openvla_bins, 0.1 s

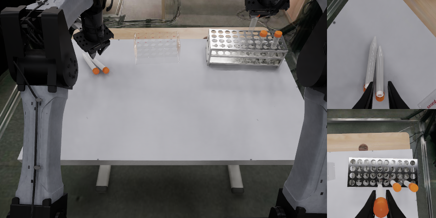R 261 -268 651, 5 10 99, 100 1 -5, 19. L -223 -182 757, -20 41 89, 73 -55 42, 26. Camera 559, 0 -59 -81

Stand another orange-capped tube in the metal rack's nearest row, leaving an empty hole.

128 128 129 130 128 128 47 128 129 130 127 128 128 69
